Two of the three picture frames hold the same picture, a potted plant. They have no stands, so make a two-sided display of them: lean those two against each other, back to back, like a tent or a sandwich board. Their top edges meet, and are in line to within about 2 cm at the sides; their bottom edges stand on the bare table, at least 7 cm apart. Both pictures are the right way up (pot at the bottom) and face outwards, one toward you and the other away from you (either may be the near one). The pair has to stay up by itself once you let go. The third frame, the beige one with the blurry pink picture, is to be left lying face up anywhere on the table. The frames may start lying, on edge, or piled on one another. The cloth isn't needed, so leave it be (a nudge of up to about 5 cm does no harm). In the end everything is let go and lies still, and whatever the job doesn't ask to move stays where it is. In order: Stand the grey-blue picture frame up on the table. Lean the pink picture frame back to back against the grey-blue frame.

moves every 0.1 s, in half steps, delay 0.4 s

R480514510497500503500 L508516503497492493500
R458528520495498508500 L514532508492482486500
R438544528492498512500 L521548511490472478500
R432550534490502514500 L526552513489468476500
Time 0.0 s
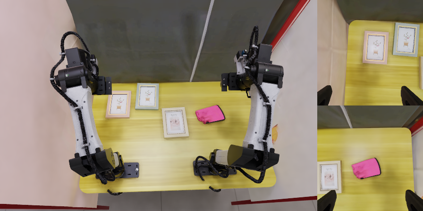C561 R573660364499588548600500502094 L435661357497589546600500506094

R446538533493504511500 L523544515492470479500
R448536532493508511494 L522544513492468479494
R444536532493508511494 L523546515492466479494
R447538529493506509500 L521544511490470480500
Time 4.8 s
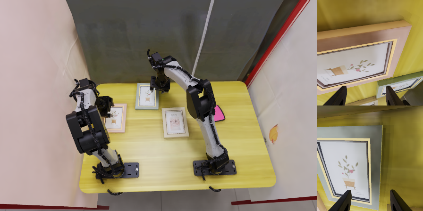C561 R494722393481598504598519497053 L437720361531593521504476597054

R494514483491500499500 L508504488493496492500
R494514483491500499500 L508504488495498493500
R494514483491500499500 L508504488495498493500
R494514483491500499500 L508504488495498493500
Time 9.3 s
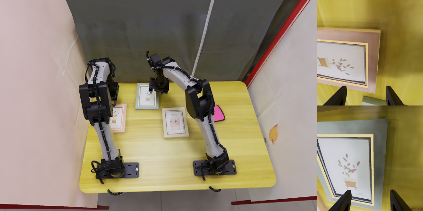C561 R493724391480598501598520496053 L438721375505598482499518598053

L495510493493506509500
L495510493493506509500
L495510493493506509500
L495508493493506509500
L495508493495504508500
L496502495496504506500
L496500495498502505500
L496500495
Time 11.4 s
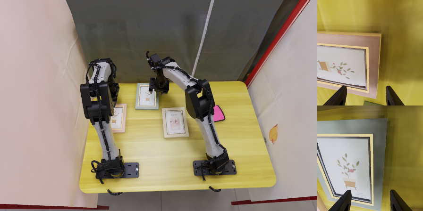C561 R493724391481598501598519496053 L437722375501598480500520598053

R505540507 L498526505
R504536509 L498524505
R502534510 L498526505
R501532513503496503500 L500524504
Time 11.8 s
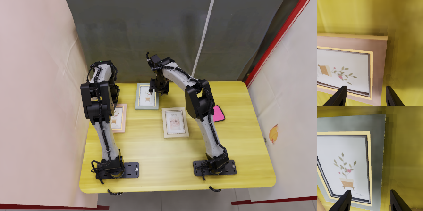C561 R494725390482598499598518496053 L437726373500597478501522597053

R500534511503496503500 L500524504
R502534510 L499524503
R503528507503496503500 L499518503
R504522509505496502500 L499514503
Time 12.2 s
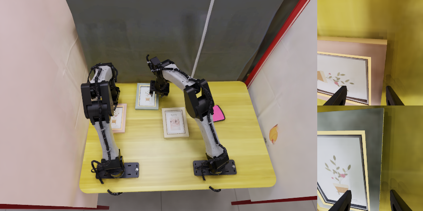C561 R494729390482598498598518496053 L436729373500598479501521598053

R502518510505496502500 L500508504
R502516510505496502500 L499508503
R504516511505496502500 L500506500
R504516511505496502500 L501506502
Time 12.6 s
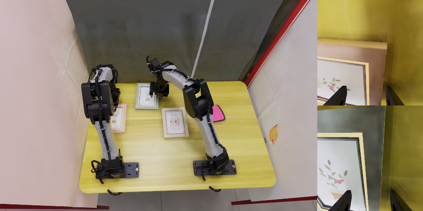C561 R494731390482598498598518496053 L436731373500598479501521598053

R504516511505496502500 L500506500
R502516510505496502500 L500506500
R502516510505496502500 L500506500
R501516508 L500506500
R504516509 L500506500
R504514511 L500506500
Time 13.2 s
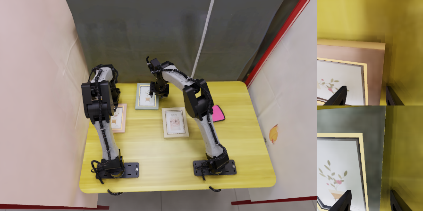C561 R493732390482598498598518496052 L436731373499598479501521598053

R504516511 L500506500
R504516511 L500506500
R504508511506498500489 L500504500499500498489
R504504511506498500489 L500504500499500498489
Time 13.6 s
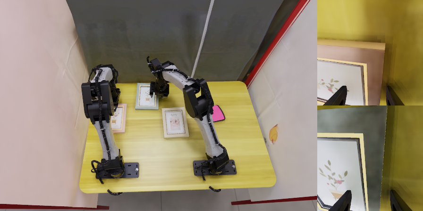C561 R493732390481598497598519496052 L436731373499598479501521598053

R505504509506498498460 L500504504502500499460
R512504508505500496460 L500504506502500499460
R512506508504500494475 L501506502499500498468
R511508507504500494478 L503510497497500497482
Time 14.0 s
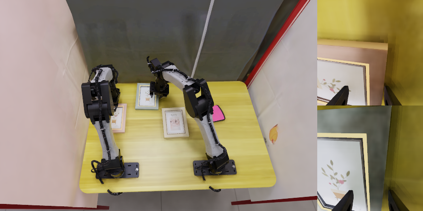C561 R493731390479598497598521497045 L436731372499598478501522598047

R511506507504500494478 L503510497497500497482
R510506509505500496478 L503510497497500497482
R510504509505500496490 L502508495
R510500509505500496490 L503504497
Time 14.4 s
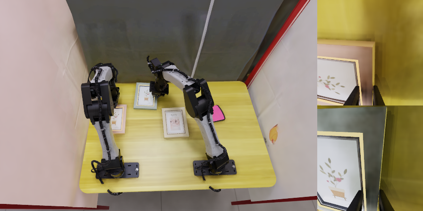C561 R492731390478597497598522497022 L436730374499598481501519598019

R512502508504500494490 L502504495
R510502509505500496490 L502504495
R510500509505500496490 L503504497
R510500509505500496490 L502504495
R510502509505500496490 L502504495
R510500509505500496490 L502504495
R510500509505500496490 L503504497
R510500509505500496490 L503504497
R510500509505500496490 L502504495
R510500509505500496490 L503504497
R508500510505500496490 L502504495
R507502508505500496490 L503504497
R507502508505498496490 L503504497
R507502508505498496490 L503504497
R507502506505498496490 L503504497
R507502506505498496490 L502504495
R508502505505498496490 L502504495
R508502505504500494490 L503504497
R508502505504498494490 L502504495
R508502505504498494490 L503504497
R509502507504500494490 L503504497
R509500507505500496490 L502504495
R509502507505500496490 L503504497
R509502507505500496490 L502504495
R508502505504498494490 L503504497
R504472505507498495490 L503504497
R500442504509498496490 L503504497
R495418508513498499490 L503504497
R487402488521494494490 L502504495
R479394461529490491490 L502504495
R478392446531490491490 L503504497
R479390433538490492490 L502504495
R485394437546492491490 L503504497
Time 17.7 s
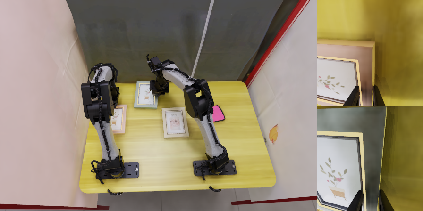C561 R493729392480598500598520497022 L436730374499598481501519598019

R495416459540498493490 L502504495
R492420467549500499490 L502504495
R492422469555502503490 L503504497
R498428473549504505490 L502504495
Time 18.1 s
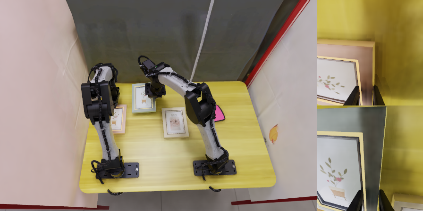C561 R490720381489599508599511509022 L436730374499598481501519598019

R492418473553502510490 L505476492495504498490
R493416477556502513490 L508446486495508498490
R502424478552504512490 L507430485495510498490
R508422469555504515490 L516422481497522497490
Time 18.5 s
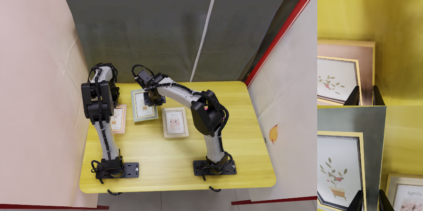C561 R491715369497597522599500516022 L436730374499598481501519598019

R511420468561504520490 L521416477501534497490
R511428479555506520490 L520422473501534497490
R514426480557508526490 L519422471504538499490
R518428480561508530490 L519428465504542499490
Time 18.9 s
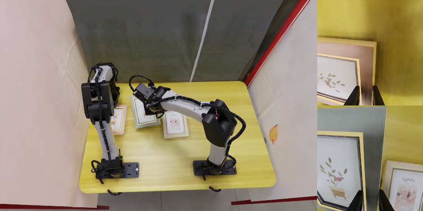C561 R493710360497592539598494521022 L437728373499598479504521598019

R520436484551510528490 L514438465502536499490
R525434480553508533490 L516444462502540499490
R527434481557510538490 L516446464504544499490
R527442486550510535490 L511450468504536500490
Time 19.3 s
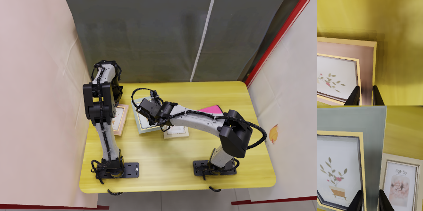C561 R496707352495584553597491524022 L440724373497598480518520596018

R530444484549510539490 L513448474508542499490
R536446487552514547490 L514450475511546500490
R533452490544512543490 L510454481511536500490
R531452492542512544490 L511454485513540499490
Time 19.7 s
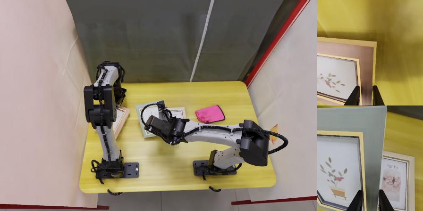C561 R503706344490572568596490525022 L443722369495598479536521591018

R531452497542514548490 L512456487513546499490
R536462493539512547490 L513458478513552499490
R536466495535512547490 L517456477513558499490
R519458506526514541490 L516458479515558501490
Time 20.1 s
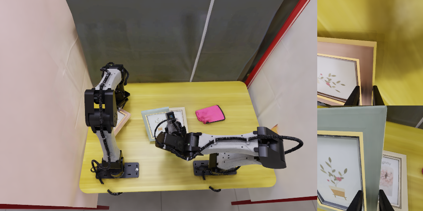C561 R511706337482557580596493527022 L446720364492598481555521581018

R505456509520514537490 L514460480515558501490
R498454511516514530490 L512464481513558501490
R497460510513512529490 L511464483513560501490
R497464508510510526490 L509466484514560503490
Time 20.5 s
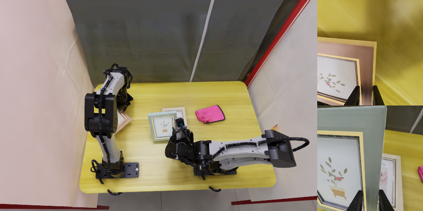C561 R517707334476544587596499527022 L450719360489598484574519565018

R497466508509510524490 L509468484514560503490
R498466507509510524490 L509468484516558503490
R498466507509510524490 L508470486515558501490
R498466507509508522490 L506472487516558503490
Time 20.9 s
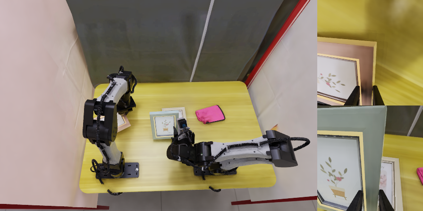C561 R518706335476540589597502525022 L453719355486598488589518541018

R498468507510508522490 L507474489514560503490
R498468505510508522490 L507476489514560503490
R498468507510508522490 L507476491514560503490
R498468507510508522490 L505480492516558503490
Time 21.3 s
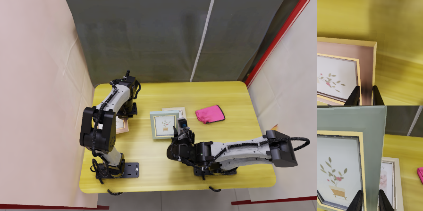C561 R518706335476539589597503525022 L455719350484598492597518518018

R498468507509508522490 L506482493516558503490
R498468507509508522490 L506490498516552503490
R498468507508508521490 L505496502516548503490
R498468507510508520490 L504508509518536502490
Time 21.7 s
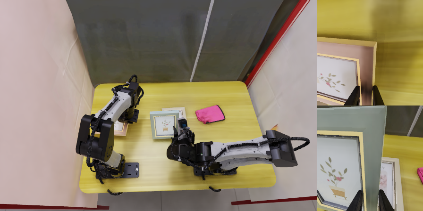C561 R518706335476539589597503525022 L456720344481598498597518486018

R498468507510508522490 L504512516517524500490
R498468507509508522490 L505510524519516499490
R498468507508508521490 L505498530521510499490
R498468507510508520490 L507498529518506497490
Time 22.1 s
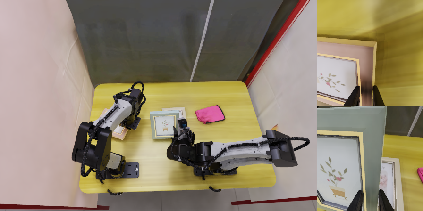C561 R518706335476539589597503525022 L457723340480598502590519462018

R498468507510508520490 L509498524515504494490
R498468507510508520490 L508498521513504495490
R498468507510508520490 L511500517511504494490
R498468507510508520490 L511504513508504493490
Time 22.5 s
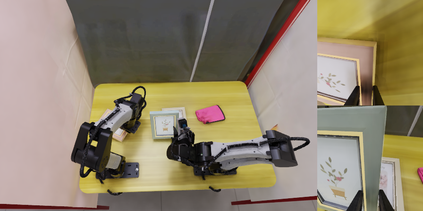C561 R518705335476539589597503525022 L457727339479598505587521455018

R498472507507508519490 L512504510505504492490
R500478504506506517490 L514504508505502490490
R499486503502504512490 L515506505503502490490
R500492500501502508490 L514506503503504490490
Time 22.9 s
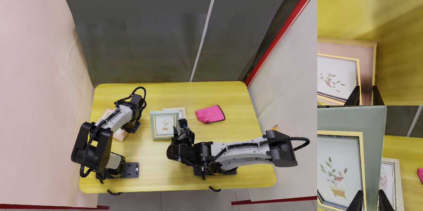C561 R518705335476538589597504524022 L456729340478597508586523455018

R500494500 L514504503501502491490
R500496500 L514502503501502491525
R500496500 L514502503501502491525
L514502503501502491520
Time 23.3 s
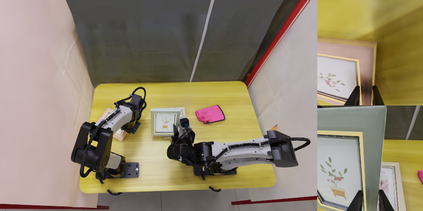C561 R518702336476534591597509522022 L456729340478597509586524455018

L514494510505502490500
L514494510505502490500
L514494510505502490500
L514494510505502490500
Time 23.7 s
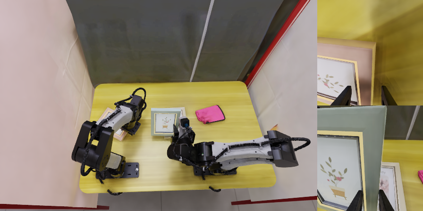C561 R518702336476534591597510522022 L456730340477597508586524455041

L514494510505500490500
L514494508505500490500
L514494508505500490500
L514494508505500490500
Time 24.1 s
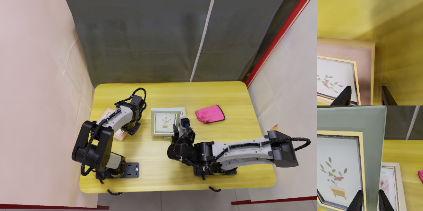C561 R518702336476534591597510522022 L456731340477597508586524454041

L514494508505500490500
L514494508505500490500
L514494508505500492500
L514494508505500492500
L511494507503500492500
L507494506504500494500
L506494504
L506494504
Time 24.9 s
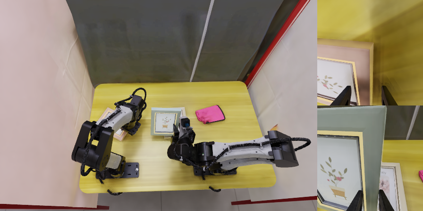C561 R518701336476533591597511522022 L456731340478597508586523454042

L503494503
L501494504
L501494504
L500494504
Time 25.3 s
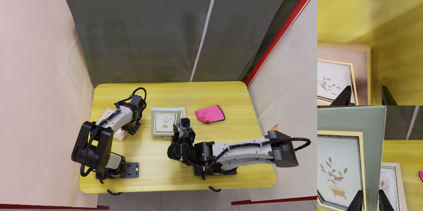C561 R518701336476533591597511522022 L457731340480598508586521454042

L499494503
L499494503
L501494502
L501494502
L499494503
L499494503
L499494503
L499494503
R501510497498498494490 L499494503
R505518496496496489490 L499494503
R505518496496496489490 L499480503
R503516497496496489490 L499468503
R503514497496496491490 L498450501
R503514497496496491490 L499436498
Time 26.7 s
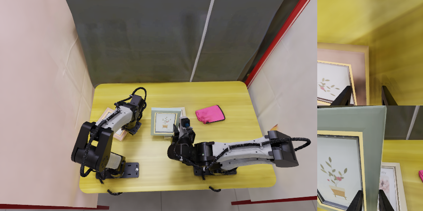C561 R518702336476533591597511522022 L458730340482598509586520454042

R503514497496496491490 L500416504501494504500
R500512496496496491490 L499406503500490506500
R500510496496496491490 L497422497498490507500
R500510496496496491490 L493422498504480509500
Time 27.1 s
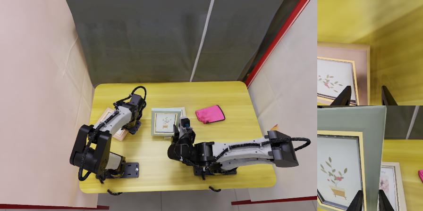C561 R518702336476533591597511522022 L459727341483598511587520454042

R501510497496496491490 L490418502509468512500
R501510497496498491490 L489426504511470511500
R501510497496498491490 L483420513518464513500
R501510497496496491490 L478418510521458516500
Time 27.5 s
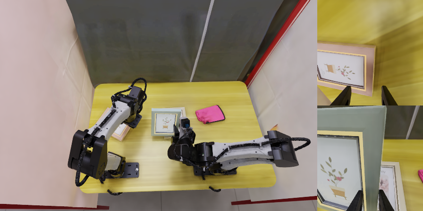C561 R518702336476534591597510522022 L460716344485598514588520456042

R501510497496496491490 L478404515527452515500
R501510497496498491490 L479398519531450514500
R501510497497498493490 L473402513530448512500
R501510497496498491490 L471404509532448511500
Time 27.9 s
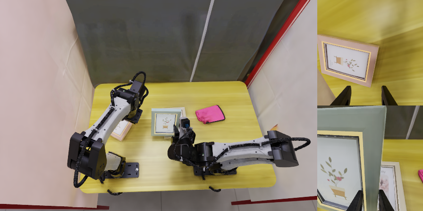C561 R518702335476534591597510522022 L461705346482597517593522470042

R501510497496496491490 L469414503532448511505
R501510497496496491490 L468420501532448511505
R501510497496498491490 L466432500534446511500
R501510497497498493490 L464438501535446508500
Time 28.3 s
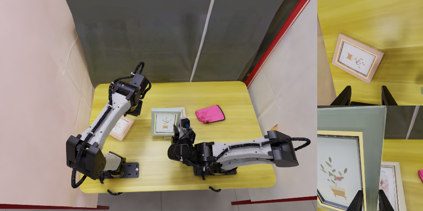C561 R518702335476534591597510522022 L461692349477594527597525493042

R501510497496498491490 L464452501537446507500
R501510497496498491490 L464458501540448509500
R501510497496496491490 L466472500541448508500
R501510497496496491490 L466486500541448508500
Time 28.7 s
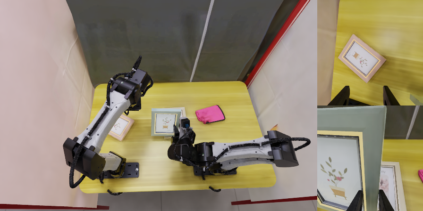C561 R518702335476534591597510522022 L460683350471590533595524518046

R501510497496498491490 L461512498541446508505
R501510497497498493490 L462526502544448509505
R501510497496498491490 L465542503546450508500
R501510497496496491490 L465548505550452507500
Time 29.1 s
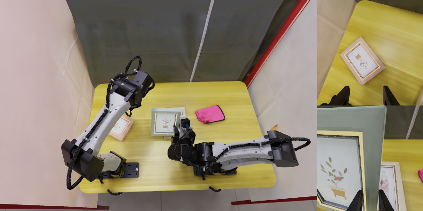C561 R518702335476534591597510522022 L457680350464585538589519542046

R501510497496496491490 L471534509543462507500
R501510497496496491490 L471532507545466506500
R501510497497498493490 L470536505545468506500
R501510497497498493490 L466546496544468509500
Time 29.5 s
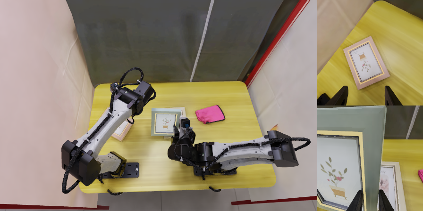C561 R518702335476534591597510522022 L453689346453580538576515563050

R489508498497498493490 L462546491546470508500
R475508497496498491490 L462544491548472508500
R464504496497498493490 L460540490548474508500
R466494496 L473514502540480509500
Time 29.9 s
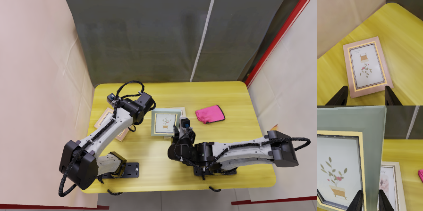C561 R518702335476534591597510522022 L449700344446575540565507575050

R461486498497498508490 L476508505537482507500
R459480499499500513490 L478502504535486508500
R454482498498500511490 L473510495531486509500
R457484499498500511490 L473504497530488510500
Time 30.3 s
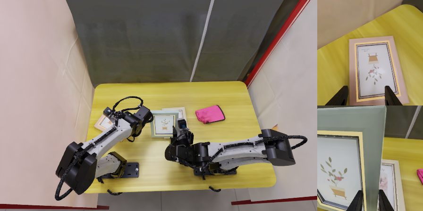C561 R517706335478536591597502523022 L444712338441569541555497583050

R463484499499500513490 L478496504527490509500
R465486498499500513490 L481494507523494510500
R465486498498500511490 L484492508519496512500
R463486499498500511490 L483494506518496513500
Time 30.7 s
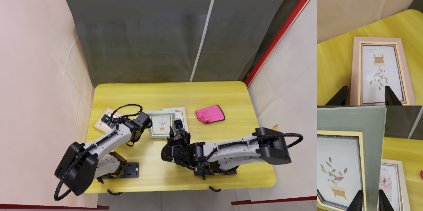C561 R514705335478536591597501523022 L442716336438566543550490586050

R463484499498500511490 L483494506518496513500
R463486499498500511490 L483494506515496511500
R465486498499500513490 L483492506515496511500
R470484499499500513490 L486486508513496512500
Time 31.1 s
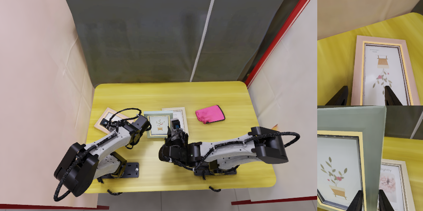C561 R511706335478536591597501523022 L440720335437564545547484587050

R473484497499500513490 L486482509513498512500
R474482499499500513490 L486480509511498513500
R474482499499500513490 L486480508511498513500
R476482498499500513490 L486478508510498515500
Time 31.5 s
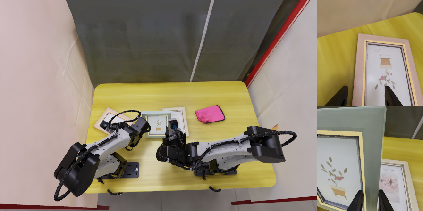C561 R509706335478536591597501523022 L439722335437563546546482587050

R476482498498500511490 L486478508510498515500
R476482498498500511490 L486478508510498515500
R476482498498500511490 L486480508509498514500
R476484498498500511490 L485480506509498514500
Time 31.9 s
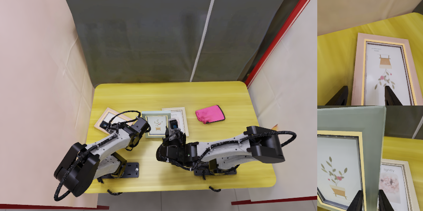C561 R509706335478536591597501523022 L439722335438563547546481587050

R478486498498500511490 L485480506509498514500
R480488497499500509490 L485480506508498514500
R484492497499500509490 L485480506508498514500
R484492497498498507490 L485480506508498514500
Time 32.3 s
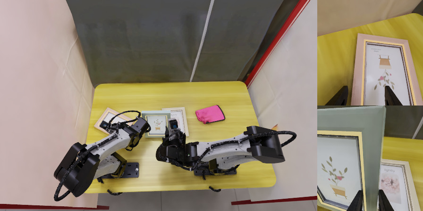C561 R509706335478536591597502523022 L439722335438562547546480587050

R485490499498498507490 L487480505508498514500
R485490499498498507490 L487480505508498514500
R484490497498498507490 L485480506508498514500
R484490497498498507490 L485480506508498514500
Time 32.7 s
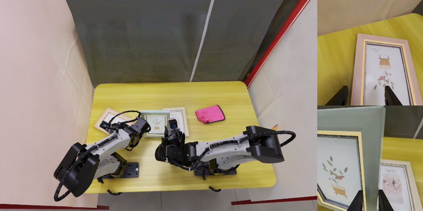C561 R508705335478536591597503523022 L439722335438562547546480587050

R485490499498498507490 L485480506508498514500
R485490499498498507490 L487480505508498514500
R484490497498498507490 L487480505508498514500
R485490499498498507490 L485480506508498514500
R485490499498498507490 L485480506508498514500
R485490499498498507490 L485480506508498514500
R485490499498498507490 L487480505508498514500
R485490499498498507490 L487480505508498514500
R487492499498498507490 L485480506508498514500
R489494498 L485480506508498514500
R493496498 L485480506508498514500
R496498500 L487480505508498514500
R496498500 L487480505508498514500
